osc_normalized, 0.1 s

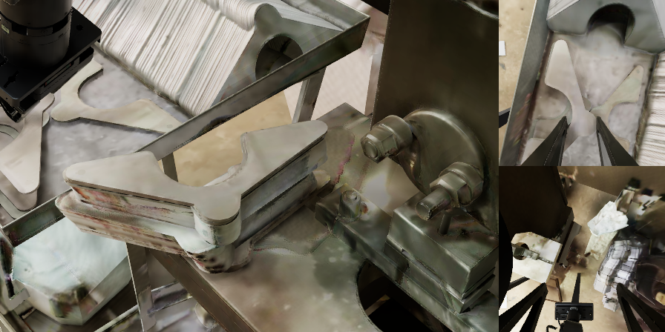R 279 -352 303, 47 1 -88, 1 -100 -1, 93. L 328 379 37, 13 38 -92, 99 -11 9, 40. Camera -26 -47 460, 62 34 -70, 49 -87 0

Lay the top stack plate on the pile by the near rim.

[0.000, 0.000, 0.000, 0.000, 0.000, 0.000, -1.00, 0.003, 0.001, -0.018, 0.000, 0.000, 0.000, 0.37]
